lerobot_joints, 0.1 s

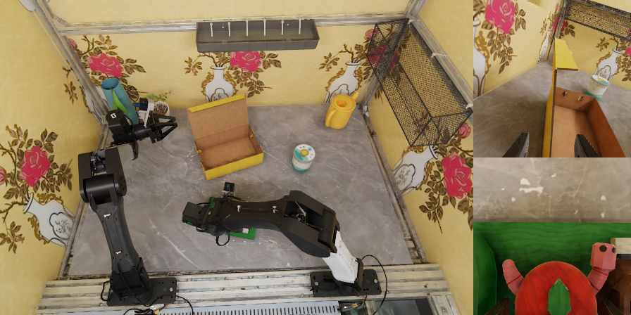R joints 69 121 86 -51 29 81, 220 42 35, 47 -13 -88, -22 -97 3, 68. L joints 10 134 86 47 83 -13, 530 231 173, 30 -95 0, -92 -29 25, 35. Camera -122 11 919, 55 0 -84, -3 -100 -2
{"right_j1.pos": 68.8, "right_j2.pos": 121.4, "right_j3.pos": 85.7, "right_j4.pos": -51.1, "right_j5.pos": 28.9, "right_j6.pos": 80.9, "right_grip.pos": 76, "left_j1.pos": 10.0, "left_j2.pos": 133.9, "left_j3.pos": 86.2, "left_j4.pos": 46.6, "left_j5.pos": 82.7, "left_j6.pos": -13.1, "left_grip.pos": 40}

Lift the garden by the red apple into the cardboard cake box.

{"right_j1.pos": 68.8, "right_j2.pos": 121.4, "right_j3.pos": 85.7, "right_j4.pos": -51.2, "right_j5.pos": 28.9, "right_j6.pos": 80.9, "right_grip.pos": 29, "left_j1.pos": 10.0, "left_j2.pos": 133.8, "left_j3.pos": 86.2, "left_j4.pos": 46.6, "left_j5.pos": 82.7, "left_j6.pos": -13.1, "left_grip.pos": 41}
